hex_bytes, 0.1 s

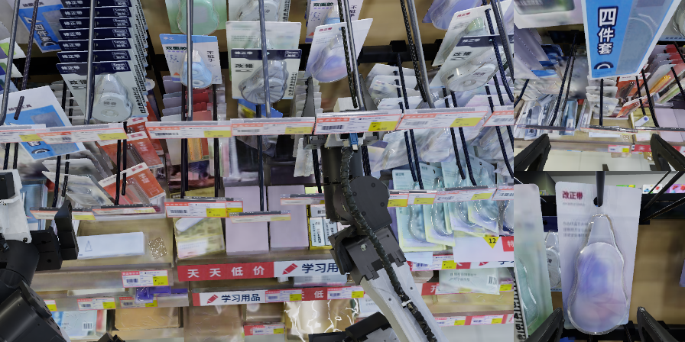R 112 765 431, -7 -28 96, 100 0 7, 68. L -311 802 253, -7 56 83, 100 1 8, 93. Camera 1213, 0 93 36, 100 0 0

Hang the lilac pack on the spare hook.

7F2801800800800800467800800800800800800000
